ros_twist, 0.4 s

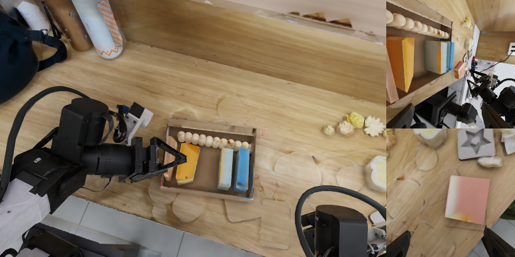R 205 -258 100, 46 -29 -84, -74 -65 -18, 91. L 241 83 149, 32 -81 -49, 15 -46 87, 80. Camera 110 -4 704, 36 11 -93, 29 -96 0

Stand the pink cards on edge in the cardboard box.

right_twist: {linear: {x: -0.013, y: -0.042, z: -0.040}, angular: {x: 0.04, y: 0.06, z: -0.29}}
right_gripper: {position: 0.091}
left_twist: {linear: {x: 0.000, y: 0.000, z: 0.000}, angular: {x: 0.00, y: 0.00, z: 0.00}}
left_gripper: {position: 0.080}
